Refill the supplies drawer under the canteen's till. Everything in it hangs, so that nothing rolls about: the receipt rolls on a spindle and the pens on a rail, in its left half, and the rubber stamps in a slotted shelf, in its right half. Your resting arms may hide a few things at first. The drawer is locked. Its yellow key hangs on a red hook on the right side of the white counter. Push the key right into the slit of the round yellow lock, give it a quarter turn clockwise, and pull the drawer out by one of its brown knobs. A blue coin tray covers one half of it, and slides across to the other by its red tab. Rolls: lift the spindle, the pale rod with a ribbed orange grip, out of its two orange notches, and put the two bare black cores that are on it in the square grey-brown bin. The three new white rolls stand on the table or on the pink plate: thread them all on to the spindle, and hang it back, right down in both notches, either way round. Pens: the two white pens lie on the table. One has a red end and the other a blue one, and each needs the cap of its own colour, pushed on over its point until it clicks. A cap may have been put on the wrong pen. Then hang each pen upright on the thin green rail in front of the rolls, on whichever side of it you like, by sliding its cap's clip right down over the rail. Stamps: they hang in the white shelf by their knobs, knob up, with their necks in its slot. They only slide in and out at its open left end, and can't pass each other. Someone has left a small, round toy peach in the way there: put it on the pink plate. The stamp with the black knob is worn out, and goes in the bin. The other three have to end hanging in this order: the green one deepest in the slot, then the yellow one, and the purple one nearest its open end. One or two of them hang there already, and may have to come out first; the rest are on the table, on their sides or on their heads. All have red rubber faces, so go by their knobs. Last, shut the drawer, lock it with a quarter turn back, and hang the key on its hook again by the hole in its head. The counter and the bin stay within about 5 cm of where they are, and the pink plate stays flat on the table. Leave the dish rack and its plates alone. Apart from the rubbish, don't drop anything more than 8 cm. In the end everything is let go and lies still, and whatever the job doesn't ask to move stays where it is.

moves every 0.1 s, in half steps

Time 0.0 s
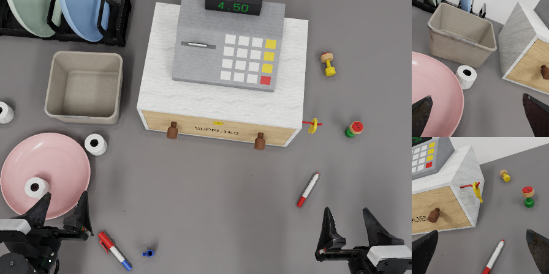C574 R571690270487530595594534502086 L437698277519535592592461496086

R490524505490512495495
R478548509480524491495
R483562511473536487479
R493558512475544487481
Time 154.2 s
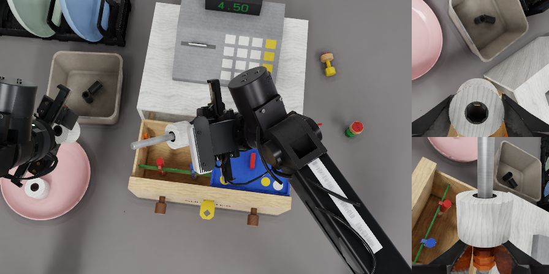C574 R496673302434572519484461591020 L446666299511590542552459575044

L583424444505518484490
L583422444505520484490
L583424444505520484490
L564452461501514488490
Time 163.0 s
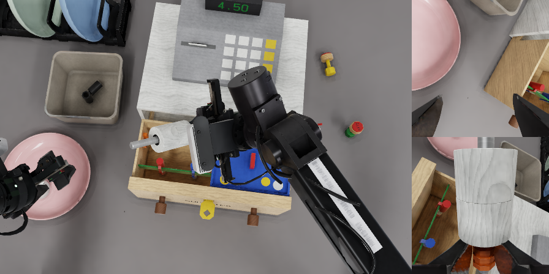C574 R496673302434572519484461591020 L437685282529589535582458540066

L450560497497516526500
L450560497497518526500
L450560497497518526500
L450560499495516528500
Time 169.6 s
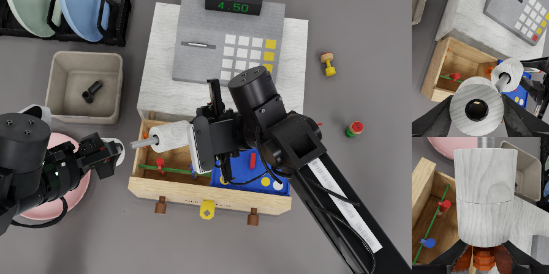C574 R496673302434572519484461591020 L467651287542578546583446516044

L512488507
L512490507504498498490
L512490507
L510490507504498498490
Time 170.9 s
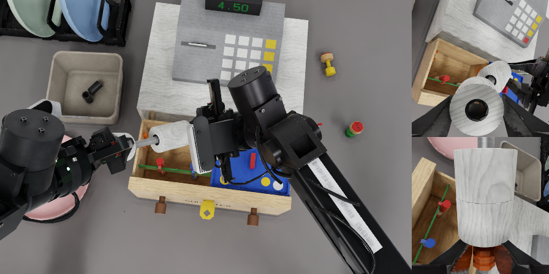C574 R496673302434572519484461591020 L471649288543577548581444516044

hold
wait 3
L506506504502500498490
L514514505
L512510505
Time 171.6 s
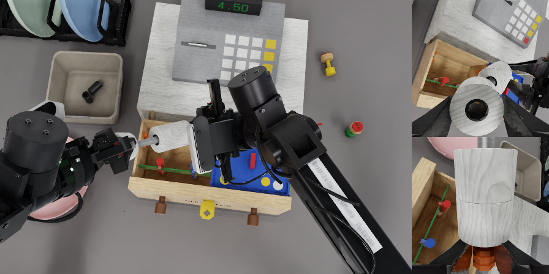C574 R496673302434572519484461591020 L472651289544576548581444515044

L510504505
L510506505
L508512504503500486490
L502514502509500476490
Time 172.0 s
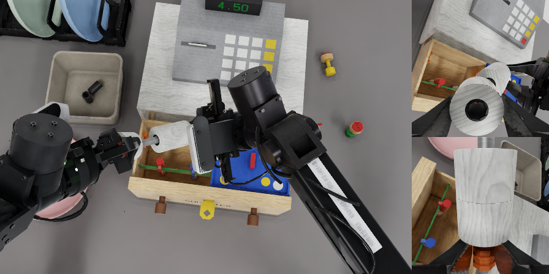C574 R496673302434573519484461591020 L474653289548573550578439514044

L500504500509500478490
L504502502511500475490
L508506504514500467490
L508504504516500463490
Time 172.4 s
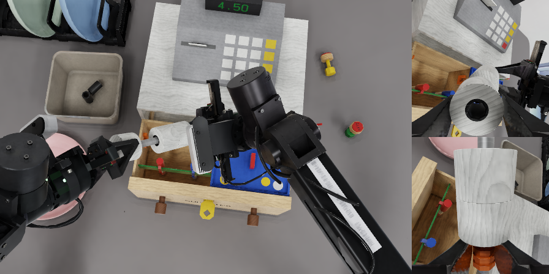C574 R496673302434573519484462591020 L474654289559558556566425507044

L510504505516500463490
L508500504509500478490
L506498502501500490490
L504498500
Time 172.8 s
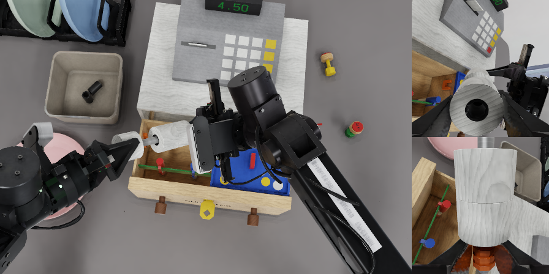C574 R496673302434572519484461591020 L475654290565547559557418503044

hold
hold
L514506505
L522512509
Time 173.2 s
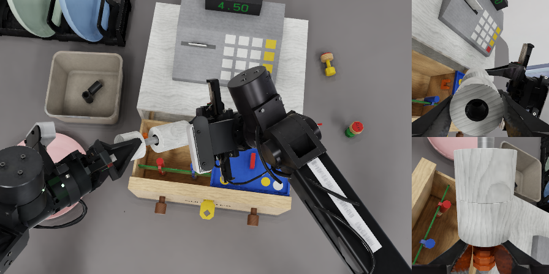C574 R495673302434572519484461591020 L476655290566547559556417504044

L523514511
L518510509
L514508507
L512508507
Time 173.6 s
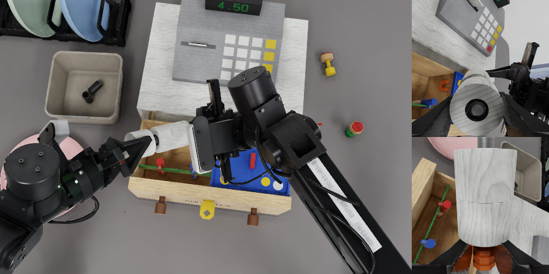C574 R495673302434572519484461591020 L479658292566547558556417504044

L512508507
L514508507
L512506507
L506504504500500500520
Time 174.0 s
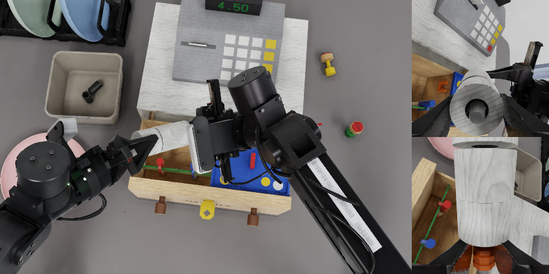C574 R495673302434572519484461591020 L481659293566547558556417504044

L502500502500500500520
L502498502500500500517
hold
hold
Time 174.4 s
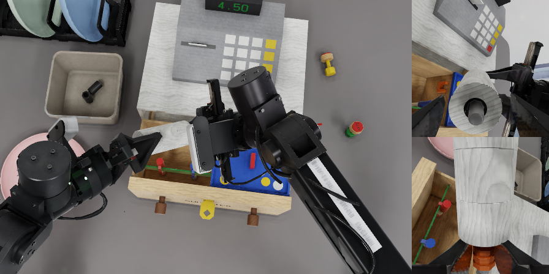C574 R496673302434572519484461591020 L482659293566547558556417504062

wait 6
L477486487
L453470476
L444460469
R508510506497510490490 L469478478
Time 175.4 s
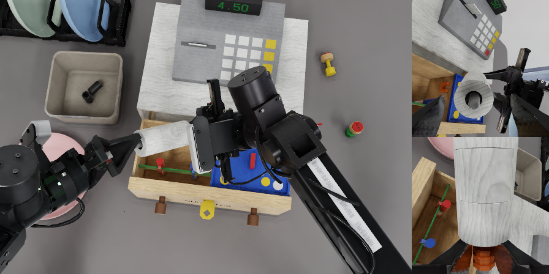C574 R496673302435573520484461591020 L474653291565546560555417504062

R517518511497520478490 L493500486
R517530511495526472490 L502506494
R514542507492528470490 L502504496
R512546505492528470490 L502504496
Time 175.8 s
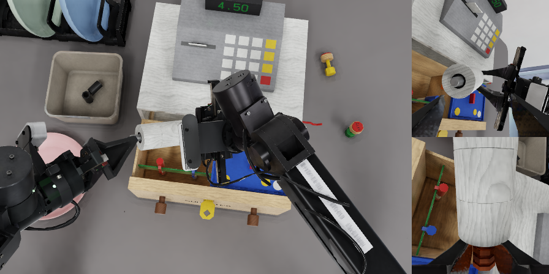C574 R498677303451583527492465593020 L473653290566547559556417504062

R510544505494528470490 L502504496
R508542506494528470490
R508544504494528470490
R510542503494528470490
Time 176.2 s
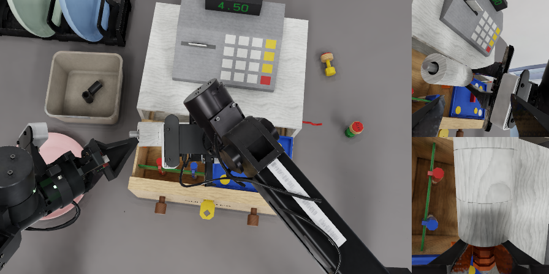C574 R499684304471591531501468595020 L473653289566547558556417504062

R510536503497524474490
R508530502497520478490
R506520502497512486490
R506520502497510488490
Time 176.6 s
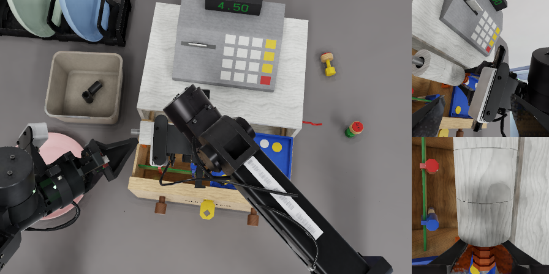C574 R500687304484594532508469595020 L473653289566547558556417504062

R506520504497512486490
R506524502497514484490
R506526500497514484490
R508522500497510486490
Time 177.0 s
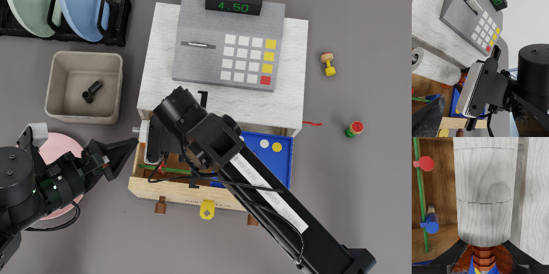C574 R500690304493595531512470595020 L473653289566547558556417504062

R506514502499506490490
R506510502500502494490
R504508502
R504508502
R502508502
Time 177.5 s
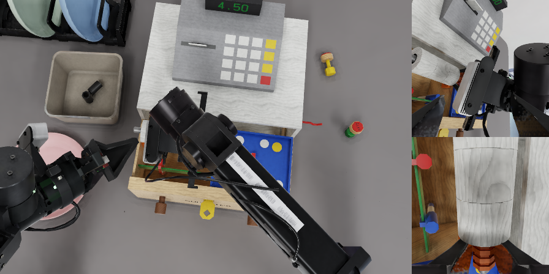C574 R500691304495595531513470594020 L473653289566547558556417504062

R502508502
R502506502
hold
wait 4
R500510502498500504490
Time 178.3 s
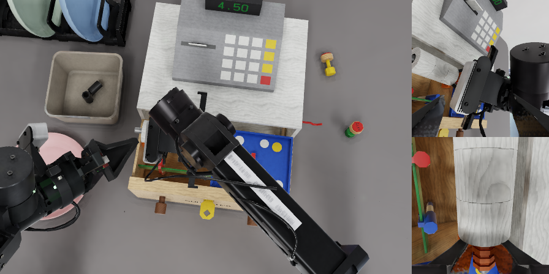C574 R501692304497595531513470595020 L473653289566547558556417504062

R500518502494498508490
R498524502491498513490
R496518500491498514490
R494518498491498514490
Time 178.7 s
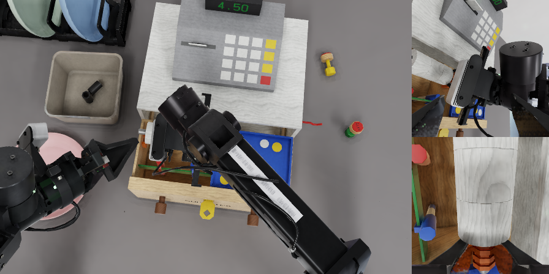C574 R502698304492597525514476596020 L473653289566547558556417504062

R492518496489498513490
R494516498491498511490
R494516498493498510490
R496520496492498508490
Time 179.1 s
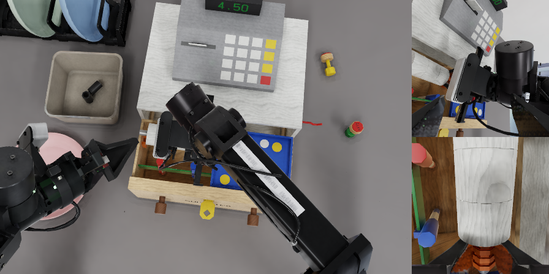C574 R502701304488597520515482597020 L473653289566547558556417504062

R496514496492498506490
R498508498494498506490
R500508498494498506490
R502510496494498506490
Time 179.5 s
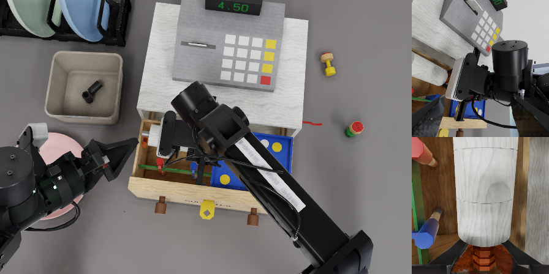C574 R502704304485598516515486598020 L473653289566547558556417504062

R502508496494498506490
R500508498496498504490
R498506500496498500490
R500510500496498494490
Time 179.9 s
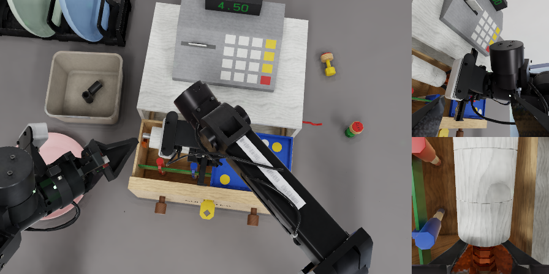C574 R502705303485598513514489598020 L473653289566547558556417504062

R500512500495498490490
R502508500498500492490
hold
hold
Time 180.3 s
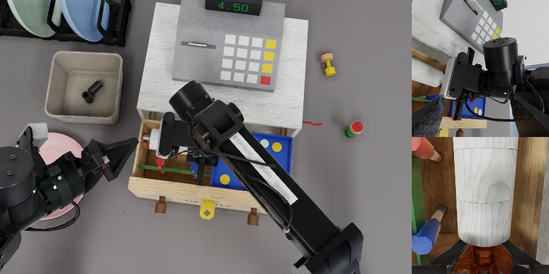C574 R503707303489599511513490599020 L473653289566547558556417504062

hold
hold
R500506500500500494490
R498512500499500488490
R498516500499498486490
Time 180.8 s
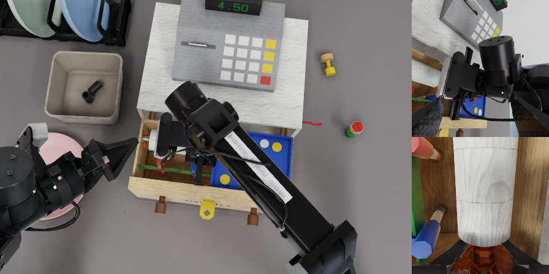C574 R502707303493599511512490599020 L473653289566547558556417504062

R500510500499500490490
R500506500
R500504502500502500514
R500504502500500500511
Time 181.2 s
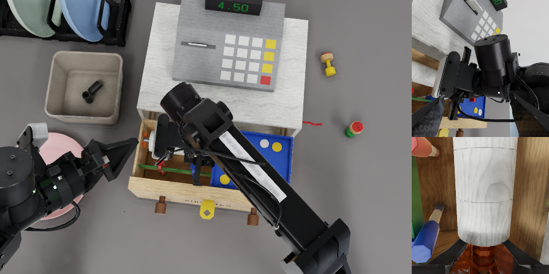C574 R502708303496599512512489599026 L473653289566547558556417504062

R500506500498500500509
R502506498
R502504496
R502502496
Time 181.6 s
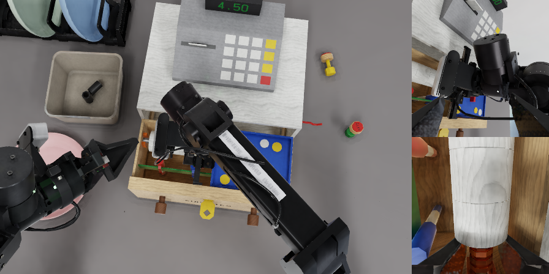C574 R502708304496599511512489599030 L473653289566547558556417504062

hold
hold
hold
hold
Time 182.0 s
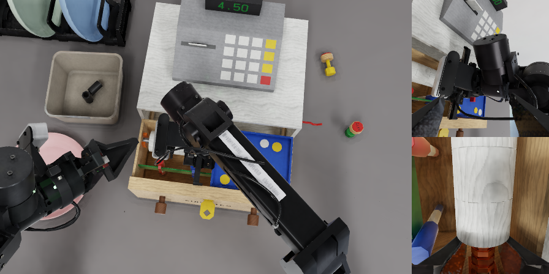C574 R502708303496599511512490599030 L473653289566547558556417504062

R502470498514502499500 L494492500
R504440496530502496500 L490486501
R498444498526500499500 L492488500
R502440502522502503500 L492492500
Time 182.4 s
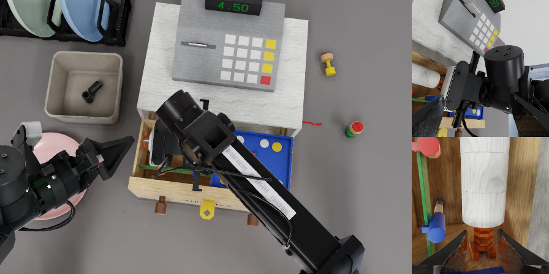C574 R502701302497598522511479597030 L472651289566547559556417503062

R514440499518502501500 L490492501
R516434501518504501500 L492490500
R530436494510502507488 L492490500
R547446486503502510488 L492490500
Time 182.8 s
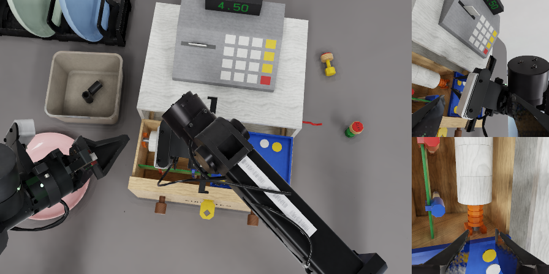C574 R506691301494596529512472595022 L470649289566547559556417504062

R549450485501502512493 L492490500
R557470485501502512488 L492490500
R565490481501500512488 L490490501
R559494483503498512495 L492490500
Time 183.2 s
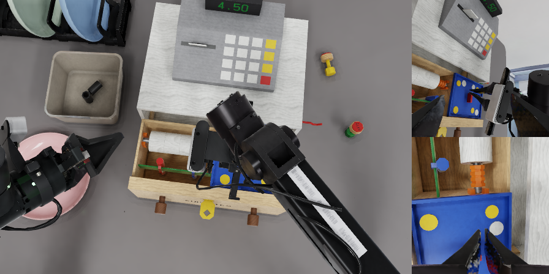C574 R519687297489596527517475595005 L469647289566547559556417504062

R557498487505498514495 L492490500
R553506487505498514500 L492492500
R548508490507498512500 L492494500
R534502496507498510500 L494494500
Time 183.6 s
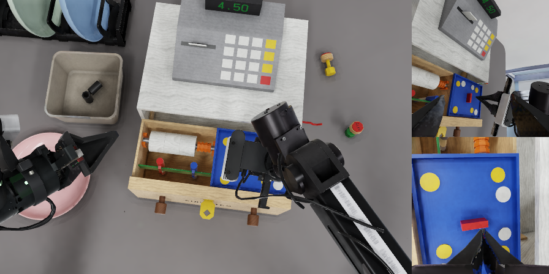C574 R530689294483595527519476595000 L467645289566547559556417504062

R516508499506496508500 L496494500
R506514500506498508500 L496496500
R502516500504498506500 L496496500
R502508502504498506500 L496496500
